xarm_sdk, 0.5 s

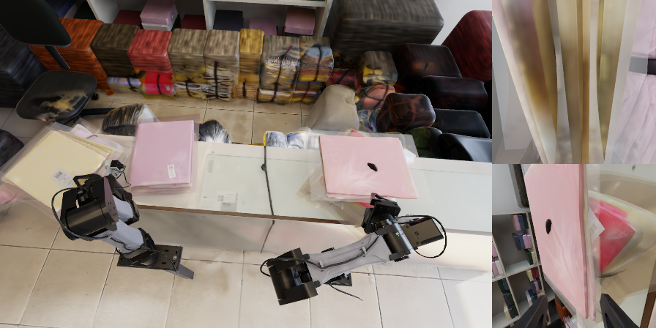R 182 -413 202, 80 -9 -59, -59 6 -81, 53. L 207 547 139, 32 95 -6, -3 -5 -100, 30. Camera -111 -38 937, 48 3 -88, 8 -100 1
right.set_servo_cartesian([182.1, -413.1, 202.4, -126.2, -0.2, -96.4])
right.set_gripper_position(492)
left.set_servo_cartesian([207.3, 547.3, 139.3, -93.3, 0.8, -18.9])
left.set_gripper_position(275)

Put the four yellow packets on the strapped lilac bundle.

right.set_servo_cartesian([182.0, -413.0, 202.3, -126.2, -0.1, -96.4])
right.set_gripper_position(498)
left.set_servo_cartesian([205.0, 547.7, 132.1, -98.6, 1.6, -19.0])
left.set_gripper_position(450)
